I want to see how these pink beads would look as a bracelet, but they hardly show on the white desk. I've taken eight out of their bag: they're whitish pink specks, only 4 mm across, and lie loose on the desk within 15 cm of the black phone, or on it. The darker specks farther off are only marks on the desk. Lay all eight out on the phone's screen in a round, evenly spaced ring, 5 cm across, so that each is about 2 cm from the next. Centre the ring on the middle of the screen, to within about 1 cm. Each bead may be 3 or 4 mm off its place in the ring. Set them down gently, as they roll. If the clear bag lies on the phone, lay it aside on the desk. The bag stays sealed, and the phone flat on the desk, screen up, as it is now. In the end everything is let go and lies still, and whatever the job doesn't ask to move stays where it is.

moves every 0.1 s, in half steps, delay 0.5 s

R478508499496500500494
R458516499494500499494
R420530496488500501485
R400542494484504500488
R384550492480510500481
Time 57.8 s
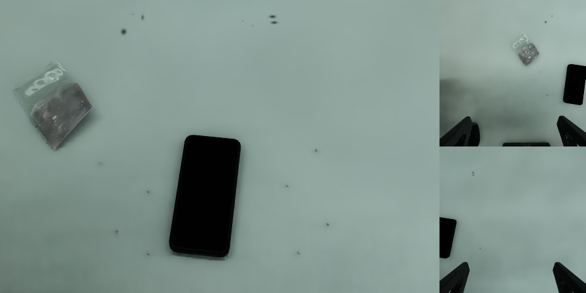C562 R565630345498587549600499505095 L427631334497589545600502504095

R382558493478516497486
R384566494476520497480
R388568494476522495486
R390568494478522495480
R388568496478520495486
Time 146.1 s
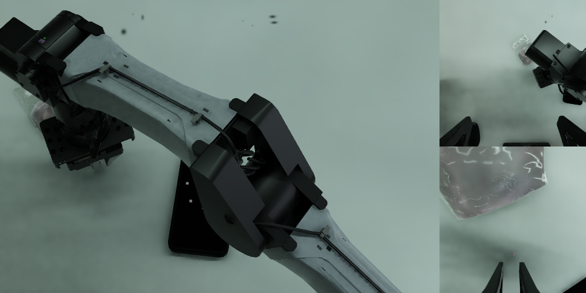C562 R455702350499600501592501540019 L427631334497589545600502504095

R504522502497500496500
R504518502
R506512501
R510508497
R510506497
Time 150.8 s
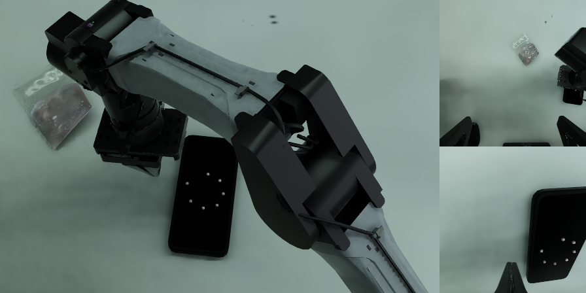C562 R479695343508599492596490475003 L427631334497589545600502504095

R483500520516516514500
R477494521516508514500
R477490521514506514500
R477480521515504512500
R479476520513504512500
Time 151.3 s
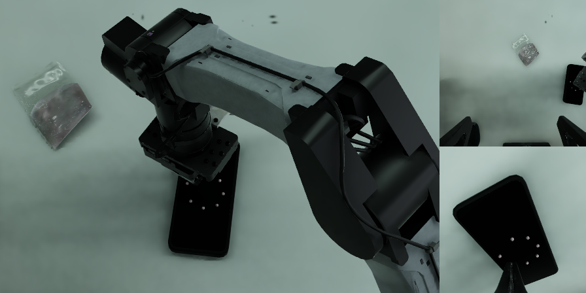C562 R489698341507599492582490444003 L427631334497589545600502504095

R480476518513504512500
R480476518513502512500
R480476518513502510500
R480476518511502509500
R484476516511502509500
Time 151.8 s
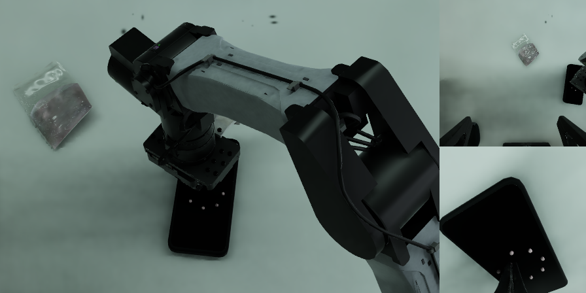C562 R489701341505600494581492442003 L427631334497589545600502504095

R489476511507502507500
R493478505505500505500
R498486502
R500496500
hold
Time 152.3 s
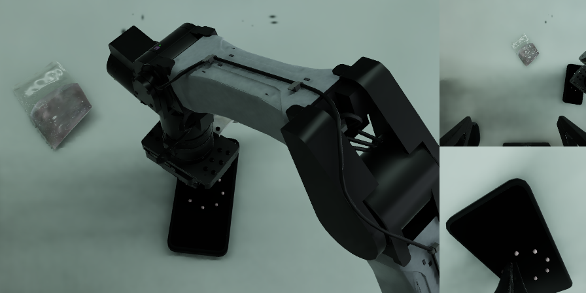C562 R488701343503600496581495441003 L427631334497589545600502504095

hold
R502506500
R504514502
R504518502
R504522502
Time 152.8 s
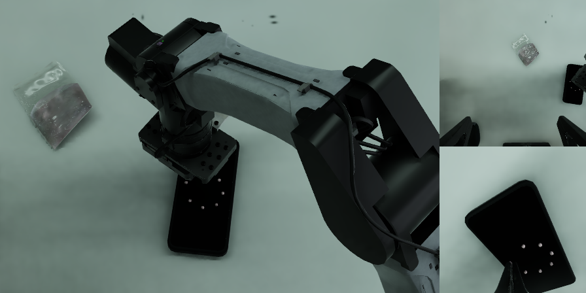C562 R487698344499600500580500441003 L427631334497589545600502504095

R504522500
R506522499
R506522497
R509522495
R508520497
R506516499
R504512500
R504510499
R502506498
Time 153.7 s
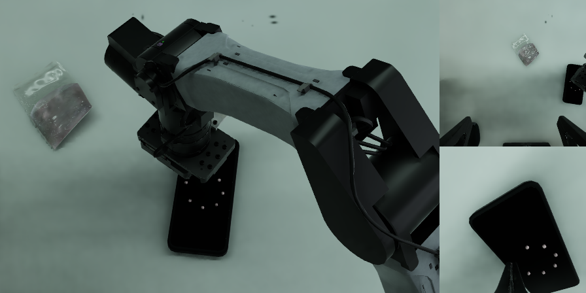C562 R486698345499600500580501441003 L427631334497589545600502504095

hold
hold
hold
R500498500500500500514
R500498500500500500512
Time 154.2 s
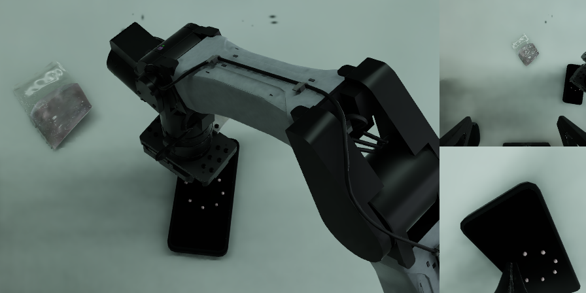C562 R487701344500600499580500440003 L427631334497589545600502504095

R500490500500500500508
R500484500
R500470500
R500456500
R498446504
R498442502
R496448498
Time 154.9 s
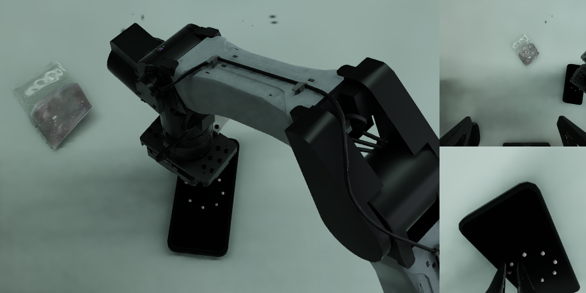C562 R487701344500600499581499441014 L427631334497589545600502504095

R495454491
R491470489
R487482488
R489492493
R489502493
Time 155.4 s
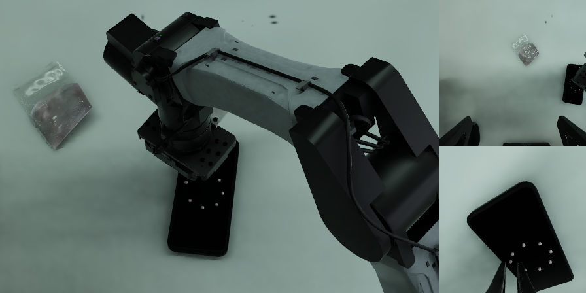C562 R487696344501600498581498441014 L427631334497589545600502504095

R491506495
R490504497504502502500
R488498499503502504500
R488494499
R490494497
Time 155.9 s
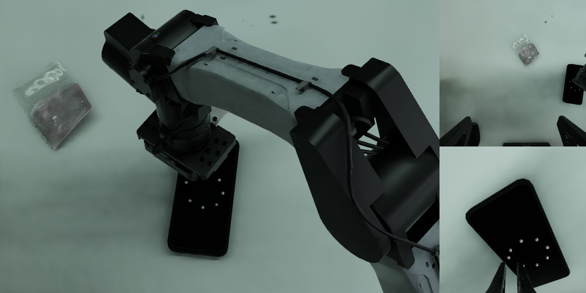C562 R487697343502600497581497441014 L427631334497589545600502504095

R491494495
R493494495
R493494495
R493494495
R495492495
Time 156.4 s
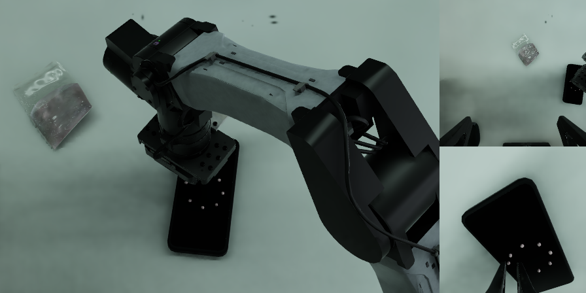C562 R487698343501600498581498441014 L427631334497589545600502504095

R496492498
R498494500
R500494500
R500494500
R500494500
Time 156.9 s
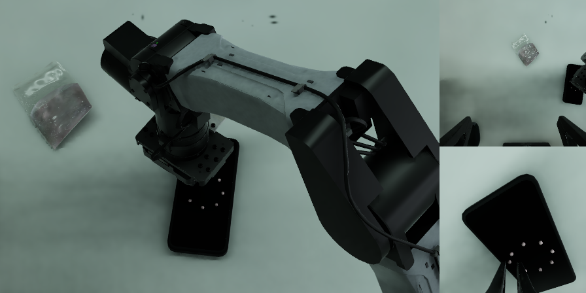C562 R486698343501600498581498441014 L427631334497589545600502504095

R498492502
R498492502
R498494502
hold
hold
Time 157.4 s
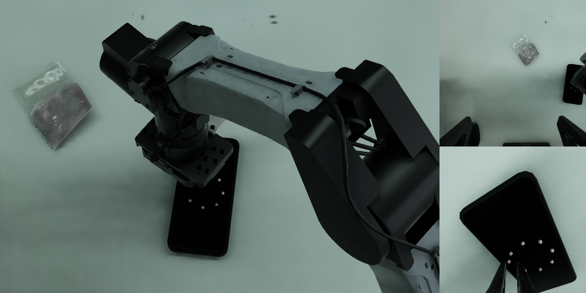C562 R486699342501600498580498441014 L427631334497589545600502504095

hold
R496502500
R494504497
R494508497
R494512497
R496518498
R498522498
R500524496
R499524496
R500522496
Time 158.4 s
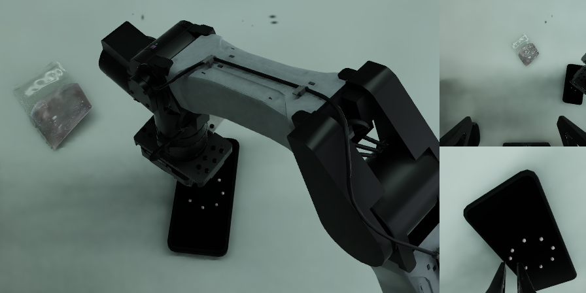C562 R485698343500600499581500441014 L427631334497589545600502504095

R500520496
R500518496
R503518494
R503518494
R503518494
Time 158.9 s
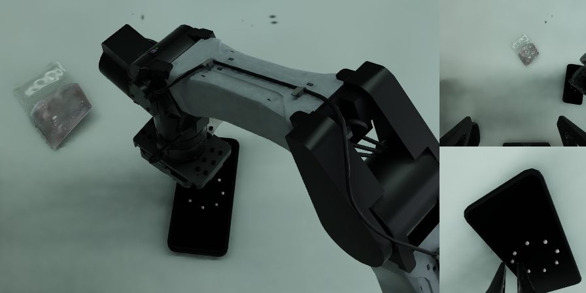C562 R485699343499600500580501441014 L427631334497589545600502504095

R503516494
R500516496
R502514496
R502512496
R502506498
hold
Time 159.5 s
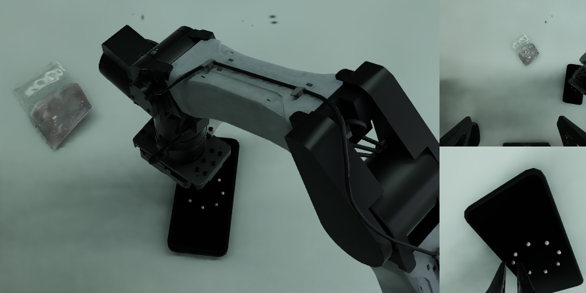C562 R485699343499600500580501441014 L427631334497589545600502504095

hold
hold
hold
hold
hold
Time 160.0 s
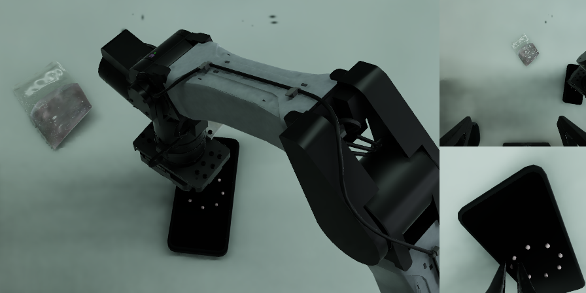C562 R485701342500600499580500441014 L427631334497589545600502504095

hold
R500504500500500498495
R500504500500500498495
R502504498500500498495
R504502497498500498495
R504504497500500498495
R504504497
R504492497
R504482499
R504474497498500498507
R504466497
